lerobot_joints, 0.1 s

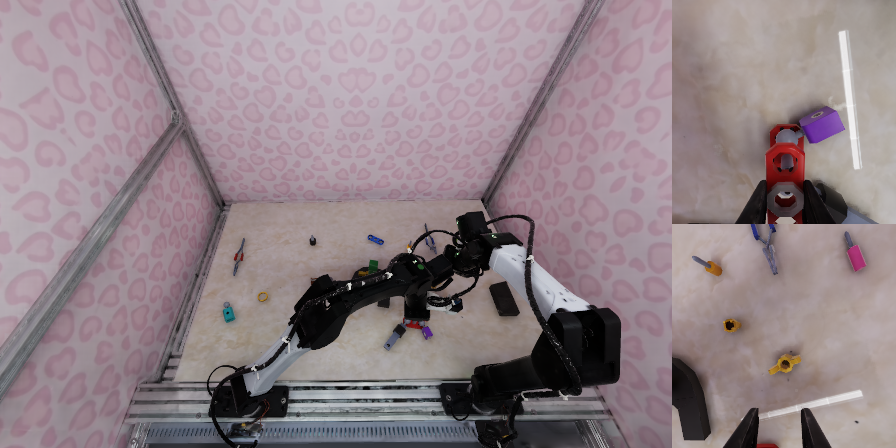R joints 5 82 65 -51 0 27, 325 -274 138, 36 4 -93, -33 -93 -17, 28. L joints -64 136 123 -63 9 36, 207 -171 66, -5 -26 -97, -98 18 0, 24. Camera -133 67 872, 66 0 -75, -1 -100 -1
{"right_j1.pos": 5.3, "right_j2.pos": 82.4, "right_j3.pos": 65.0, "right_j4.pos": -50.8, "right_j5.pos": -0.1, "right_j6.pos": 26.6, "right_grip.pos": 30, "left_j1.pos": -63.6, "left_j2.pos": 136.3, "left_j3.pos": 122.5, "left_j4.pos": -63.5, "left_j5.pos": 8.9, "left_j6.pos": 36.3, "left_grip.pos": 26}

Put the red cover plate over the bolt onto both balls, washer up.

{"right_j1.pos": 5.3, "right_j2.pos": 82.4, "right_j3.pos": 65.0, "right_j4.pos": -50.8, "right_j5.pos": -0.1, "right_j6.pos": 26.6, "right_grip.pos": 30, "left_j1.pos": -63.7, "left_j2.pos": 136.5, "left_j3.pos": 121.9, "left_j4.pos": -63.3, "left_j5.pos": 8.8, "left_j6.pos": 36.3, "left_grip.pos": 0}
